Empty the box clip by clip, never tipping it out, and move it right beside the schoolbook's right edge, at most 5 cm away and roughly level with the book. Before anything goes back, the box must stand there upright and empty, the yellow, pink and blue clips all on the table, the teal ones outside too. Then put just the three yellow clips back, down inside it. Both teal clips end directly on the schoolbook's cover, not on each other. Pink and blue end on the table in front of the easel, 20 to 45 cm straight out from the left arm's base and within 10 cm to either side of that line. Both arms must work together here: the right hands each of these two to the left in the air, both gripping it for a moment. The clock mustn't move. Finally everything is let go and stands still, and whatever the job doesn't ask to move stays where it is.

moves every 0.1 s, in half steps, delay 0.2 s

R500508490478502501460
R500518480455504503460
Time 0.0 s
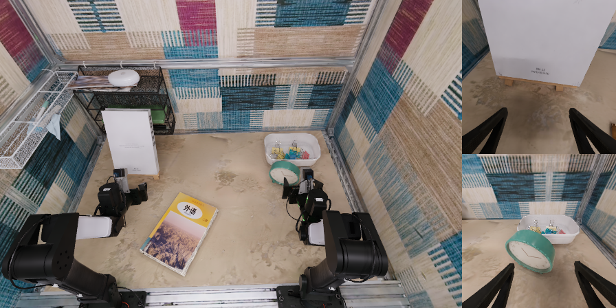C550 R556688380497523597600499503088 L397699379494547588600497509089

R503470480445506503477
R503434483439506505500
R501420482428506506500
R498432474415506506500
R503496510405508506500
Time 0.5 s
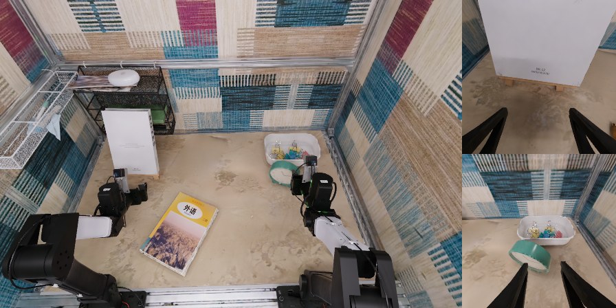C550 R557670382499538592600501500047 L397699379494547588600497509089

R507546547402508505500
R512614571396508504500
R514650569395508503500
R513630558408506500500
R512600553423506500500
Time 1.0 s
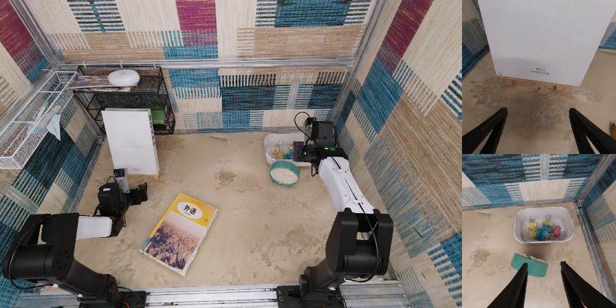C550 R559669397501575566600502496047 L397699379494547588600497509089

R510572544440504499500
R509560536450504500500
R506544525464504499500
R505532524479504498500
R503522500483502497500
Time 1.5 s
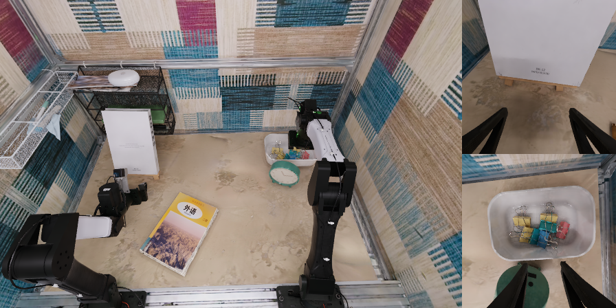C550 R562686417502594534600501494047 L397699379494547588600497509089

R502514489487502499500
R500514483487502499500
R499514486490502500500
R500514490492502499500
R500516490492502499500
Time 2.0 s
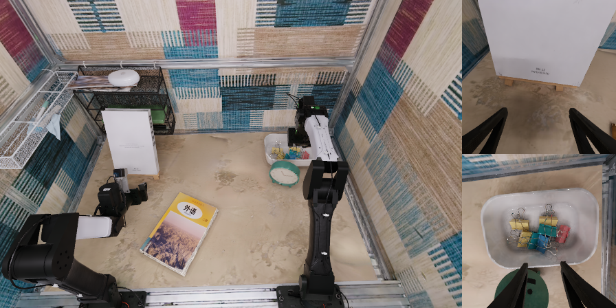C550 R562688419502595530600500493047 L397699379494547588600497509089

R500514493494502499500
R499510496
R499504498
R499504498
R497504500
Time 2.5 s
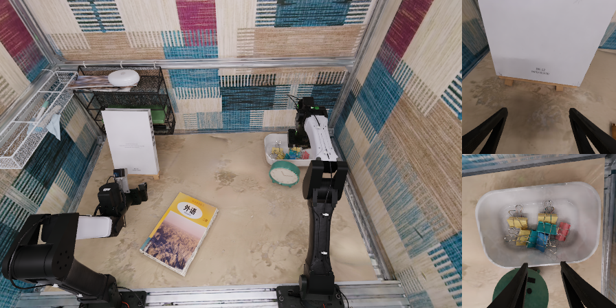C550 R563689418503596527600499492047 L397699379494547588600497509089

R497502500
R497502500
R497504500
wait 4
R488504507503474500500
R475506513506448501500
R460510520511418502500
R446512528517396503500
R437516529521384502500
R434516531527378503500
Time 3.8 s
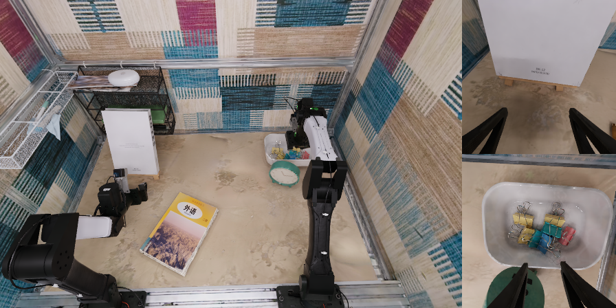C550 R560691419497596528599499514047 L397699379494547588600497509089

R437514529528386501500
R442512525531394502500
R451508521527414503500
R457504519525428504500
R467500517519450506500
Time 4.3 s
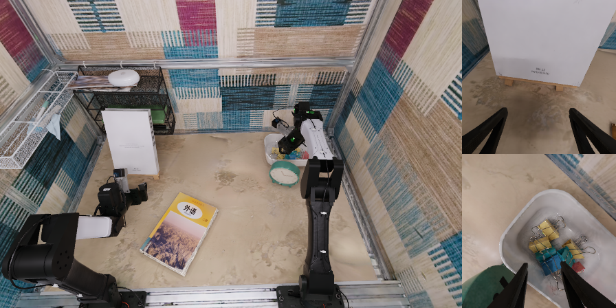C550 R551696422479593530571494570047 L397699379494547588600497509089

R475494516516466505500
R482484516514478505500
R485478513512486506500
R487478512509488506500
R489482508508492507500
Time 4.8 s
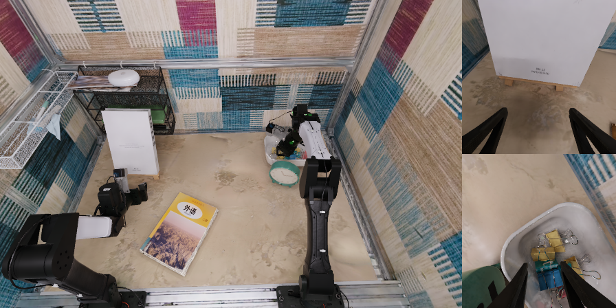C550 R547700423472592529553490584047 L397699379494547588600497509089

R489482508508492507500
R488484504505494506500
R491484504506494505500
R495486504505496504500
R498488504
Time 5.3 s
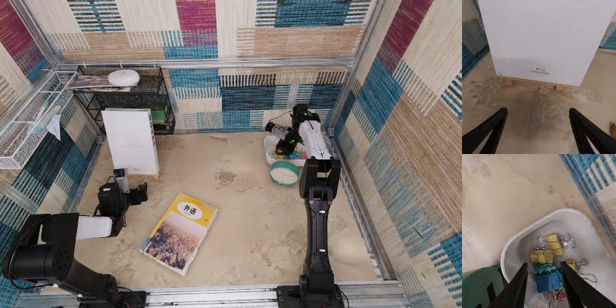C550 R546699424469591530550489586047 L397699379494547588600497509089

R500490503
R502490503
R502490503
R504490502
R503492500
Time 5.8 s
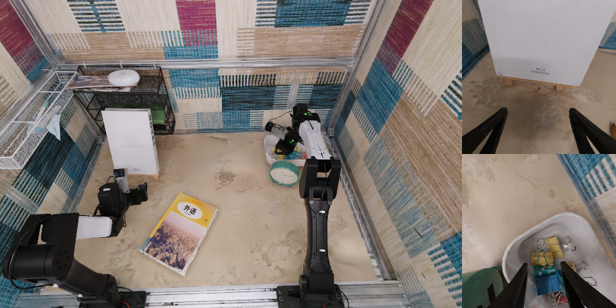C550 R545698425468590530549489586047 L397699379494547588600497509089

R503492500
R503492500
R502492499
R502492499
R502494499
R502492499
R502494499
R502494499
R502494499
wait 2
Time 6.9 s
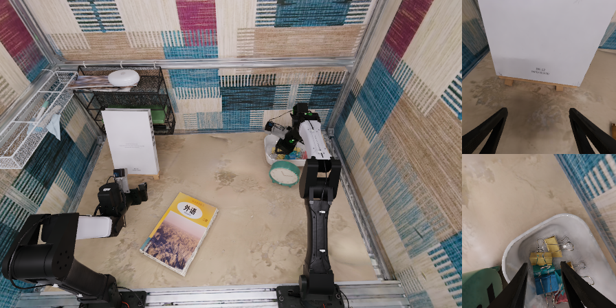C550 R545697425468589531549488586047 L397699379494547588600497509089

R502504499
R502504499
R497516502
R494528505499498498500
R489542508
R484554512
R481556511
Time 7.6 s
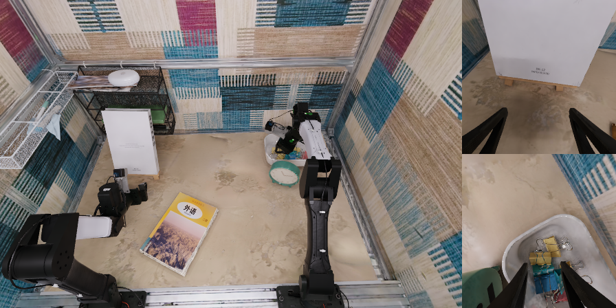C550 R545697425468589532549487586047 L397699379494547588600497509089

R478558511497498500500
R483556507
R486554505493500500500
R491556502492500499500
R492556499490500500500
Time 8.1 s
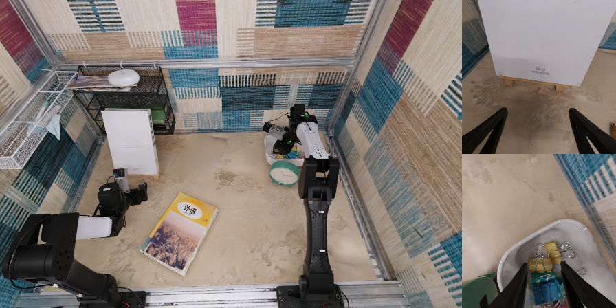C550 R543700427467588533548485587047 L397699379494547588600497509089

R492554499490500500500
R492554499490500500500
R492554499490500500500
R493552500490500500500
R493546500493500500500
R494526499
R498504501
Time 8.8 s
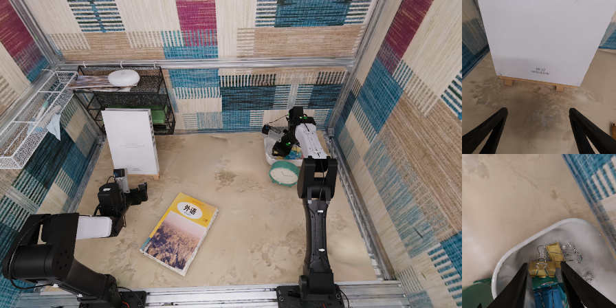C550 R542706427467590529547489587047 L397699379494547588600497509089

R501496502
hold
hold
hold
R502494499
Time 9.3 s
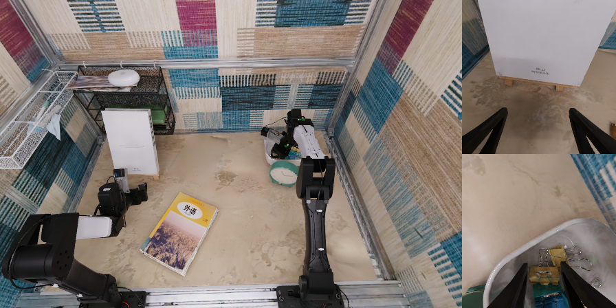C550 R542707427467590529548489587047 L397699379494547588600497509089

R501492502
R501492502
R501492502
R501492502
R501492502
R501492502
R501492502
R501492502
R501492502
R501492502
R501492502
R501492502502500499460
R501492502502500499460
R500492500502500499474
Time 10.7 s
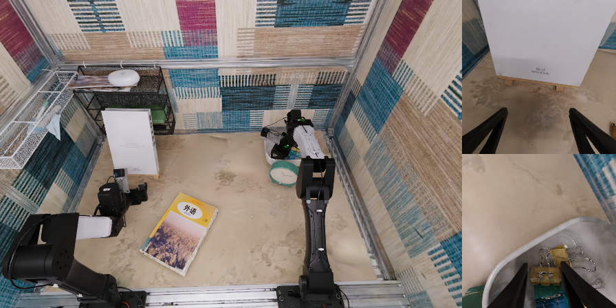C550 R542708426467590529548489587037 L397699379494547588600497509089

R501492502502500499482
R500494500500500500482
R500494500500500500482
R498496501
hold
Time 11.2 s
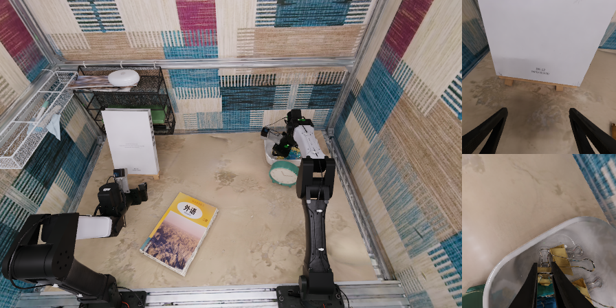C550 R542707427467590529548489587019 L397699379494547588600497509089

hold
hold
R499504498
R499504498
R499504498
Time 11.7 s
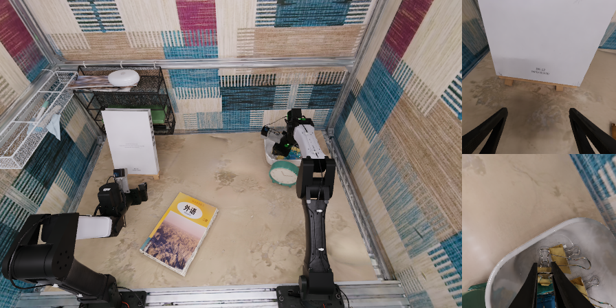C550 R542706427468590530548489587019 L397699379494547588600497509089

R500504500
R499504498
R500504500
R500504500
R500504500
R500504500
R500504500
R499504498
R500504500
R499504498
R499504498
R500504500
R500504500
R500504500
R499504498
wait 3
R493494510506502501490
R488482521510502500490
R481454531517502503490
R474426536524502502490
R475388533528504504490
R478360524529506509490
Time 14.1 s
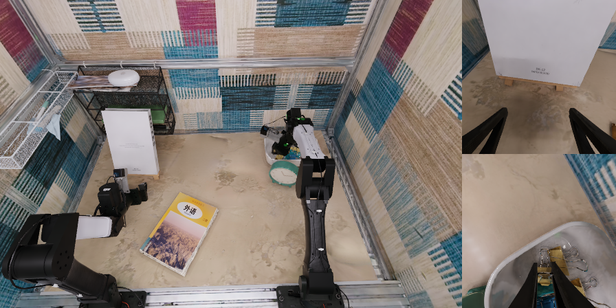C550 R541705428467589532548487586019 L397699379494547588600497509089

R486328515530510510490
R490312507529510513490
R472326479518512514490
R456352453503512515490
R418422426479512513490
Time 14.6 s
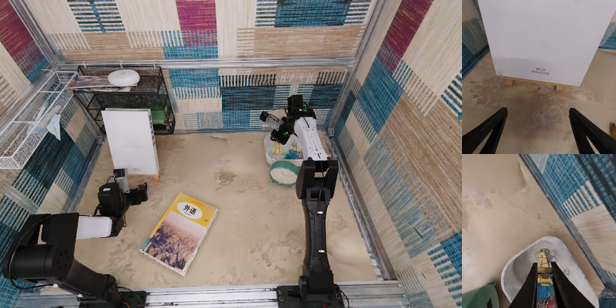C550 R538680432466581548554475580019 L397699379494547588600497509089

R392476413466512510490
R384524409464514509490
R393546412472516509490
R420554408487518509490
R436542420508520511490
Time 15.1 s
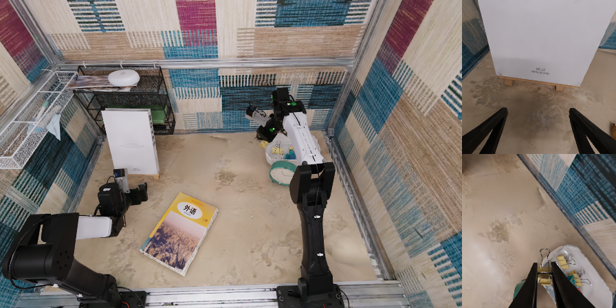C550 R519676418462586535558492581019 L397699379494547588600497509089

R448542419517520513490
R446542423521518515490
R453550440519512513490
R461558454514510509490
R475548483514506505490
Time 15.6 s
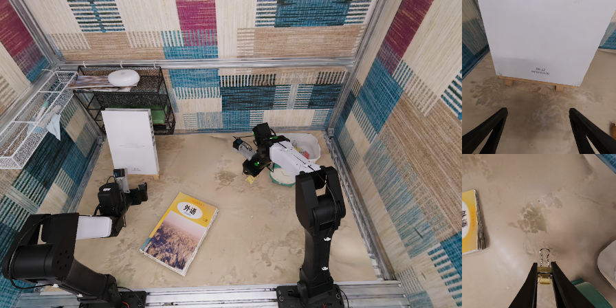C550 R507695389462589526563504577019 L397699379494547588600497509089

R486540498512504503490
R493520510512504503490
R497516510508502501490
R497506510507502500490
R497504510507502500490
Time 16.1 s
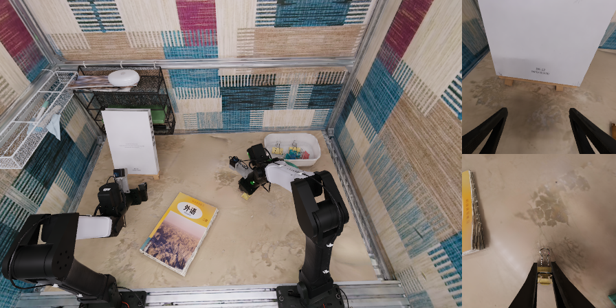C550 R504707381461588527565505576019 L397699379494547588600497509089

R498504507
R499504506
R499502506
R499500506
hold
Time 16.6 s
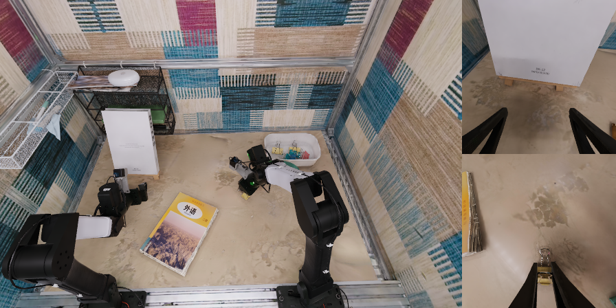C550 R504707382461587529565504576019 L397699379494547588600497509089

hold
hold
hold
hold
hold
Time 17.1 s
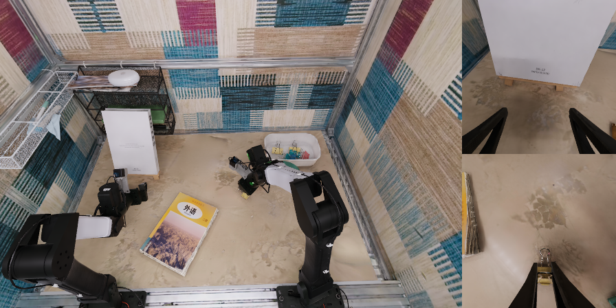C550 R504707382461587531566503576019 L397699379494547588600497509089

R499500498498500501528
R499500498498500501528
R499500498498500501523
hold
hold
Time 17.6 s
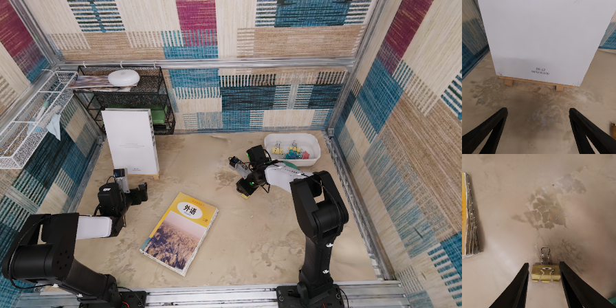C550 R504707382461587531566503575045 L397699379494547588600497509089

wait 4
R507488490496500498500
R516478481492502496500
R524444482491514494500
R531408492494526495500
R544386542501542494500
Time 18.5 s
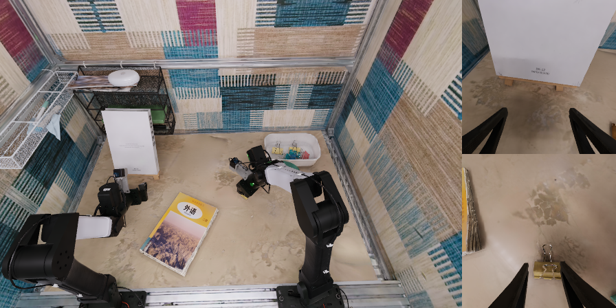C550 R504707380462589527566505575046 L397699379494547588600497509089

R556388583505556494500
R572418618506566491500
R590452635500572490500
R602496641496574491500
R608516639497576492500
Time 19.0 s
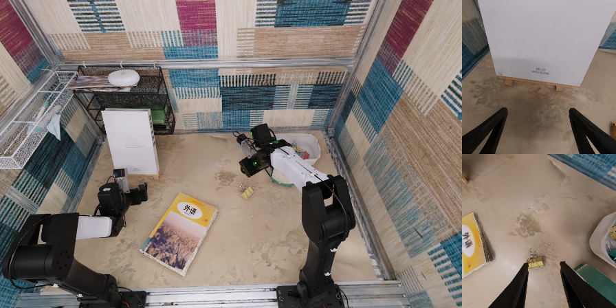C550 R510685394470586542583502555046 L397699379494547588600497509089

R619532628501574494500
R624538625506574495500
R623550606506568495500
R619558594509564496500
R597552575508552497500
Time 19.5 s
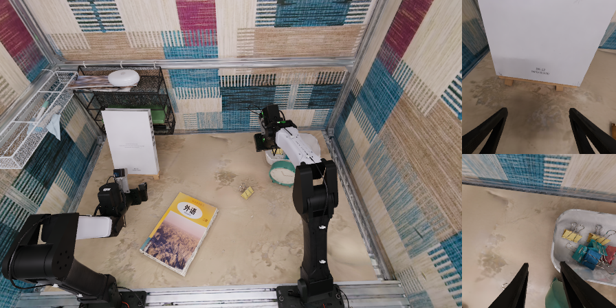C550 R529687421491586551599501515046 L397699379494547588600497509089

R583542566509544496500
R562524554509532496500
R549516543509522496500
R534510530508514494500
R524506522505510494500
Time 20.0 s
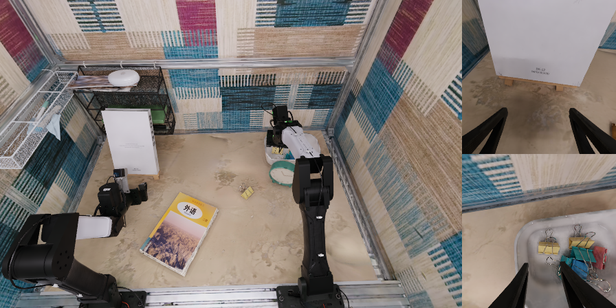C550 R544696432506585552599501487046 L397699379494547588600497509089

R519506519505508494500
R520508517504506495500
R521510515502506493500
R519510513502506493500
R514510512504504495500
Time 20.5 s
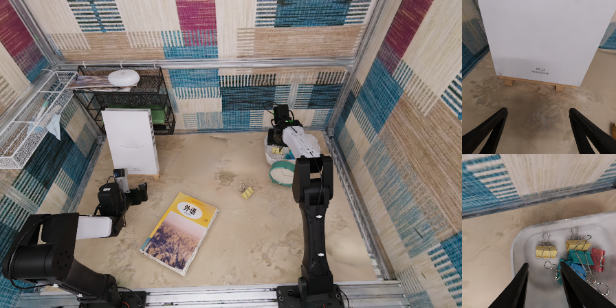C550 R546696434507584554599502484046 L397699379494547588600497509089

R510506507
R508500507
R507500502
R503504498
R500504497
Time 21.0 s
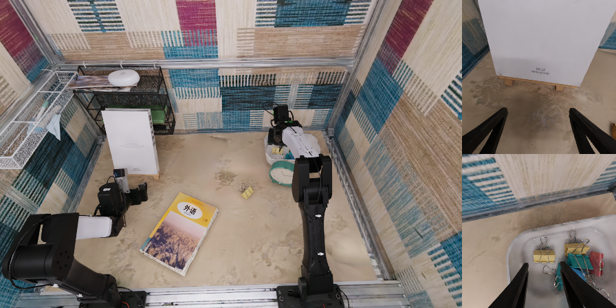C550 R547697436510583555598500483046 L397699379494547588600497509089

R498504497
R499504496
R499504496
R499504496
R499504496
R498504497
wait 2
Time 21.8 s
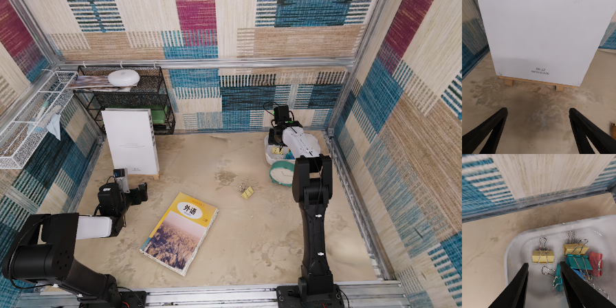C550 R548697436510583555598499482046 L397699379494547588600497509089

hold
R503512508498506501500
R507526517498510501500
R507538527500508500500
R509542528500506500500
R509530526
R511514529504504499500
R509498528507504500500
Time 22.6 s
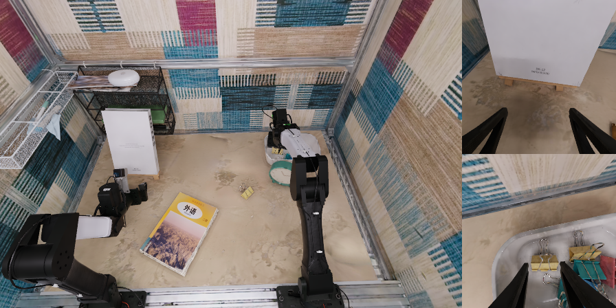C550 R548706438511585552598499481046 L397699379494547588600497509089

R507492527507504500500
R506490518506504501500
R505490514
R506492508
R506492508
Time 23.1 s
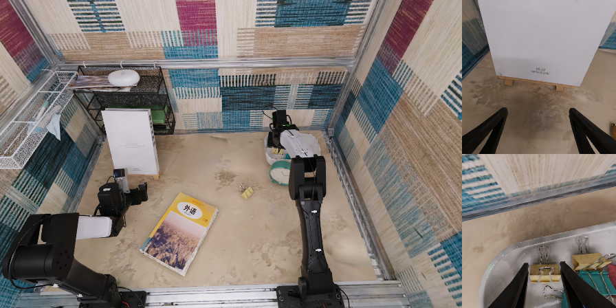C550 R549708441512584553598499480046 L397699379494547588600497509089

R506492508
R504492509
R505494506
R502496503
hold
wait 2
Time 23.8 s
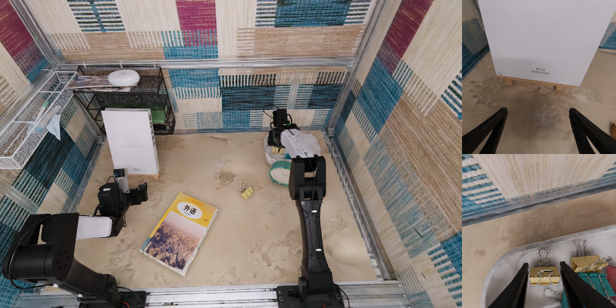C550 R549707442512583554598500478046 L397699379494547588600497509089

hold
hold
hold
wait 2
R500500500502500499460
R500500500500500500460
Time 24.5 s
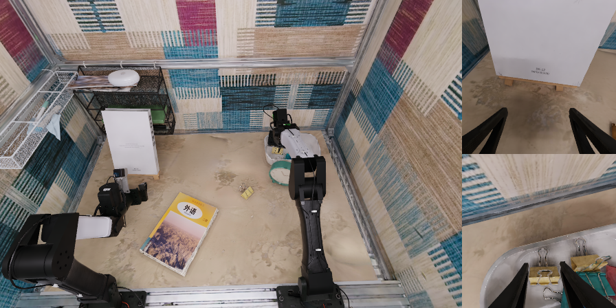C550 R549707442512583554598500478046 L397699379494547588600497509089

R500500500500498500475
R497500500500498500482
R498500501500498500482
R499500498500498500482
R500500500
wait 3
R498490494497500500490
R499480486494500499490
R497448490494496499490
R495416494500494500490
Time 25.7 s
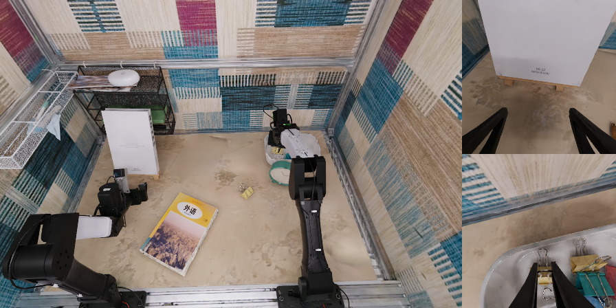C550 R549707441512584553598499478019 L397699379494547588600497509089

R491380502511488502490
R489370498517482503490
R479360478512482503490
R472336469515482504490
R436356447507480502490
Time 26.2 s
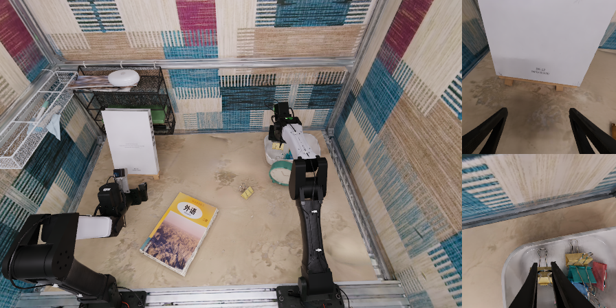C550 R548697441510584554599500483019 L397699379494547588600497509089

R406386433497478500490
R373438425497474500490
R353484422498472501490
R363518415501474502490
R379518427510476503490
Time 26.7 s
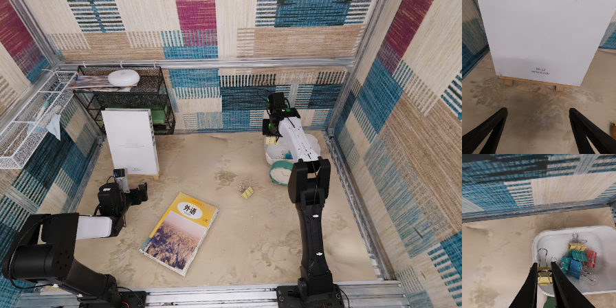C550 R535683432502584554600500495019 L397699379494547588600497509089

R389516437514480505490
R390514445518480507490
R406514457519486509490
R423520467518490507490
R452512486515498507490
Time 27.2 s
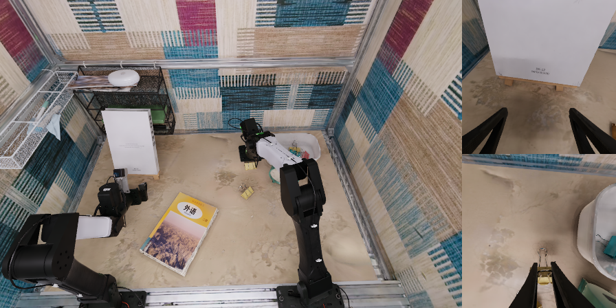C550 R511700412494589546599499515019 L397699379494547588600497509089

R472504499515502507490
R485494506514504505490
R492496503510504503490
R495494496
R495494494
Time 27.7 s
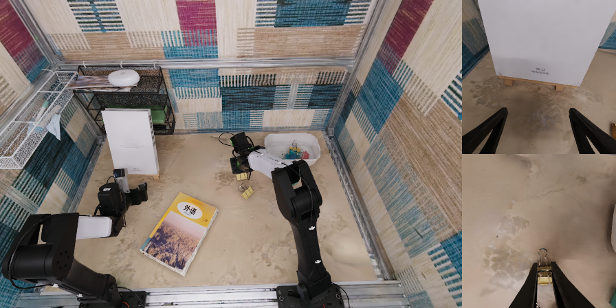C550 R503708408491587549598500519019 L397699379494547588600497509089

R496494491
R496494491
R496494491
R496492491
R496494491
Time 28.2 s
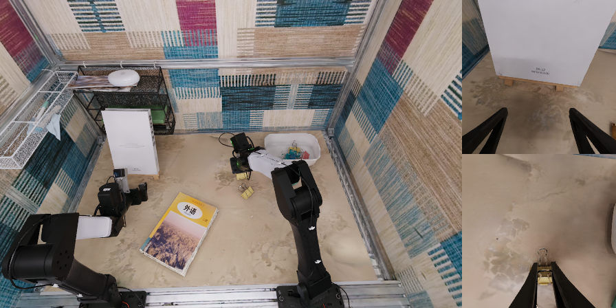C550 R503708408491586550598500519019 L397699379494547588600497509089

R497494490
R498494491
R500494493
R499494496
R500494497
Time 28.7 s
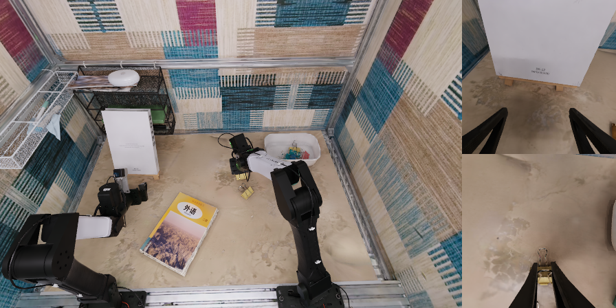C550 R503708407492586550598499517019 L397699379494547588600497509089

R499494498
R498494501
R498494501
R498494504
R498494504
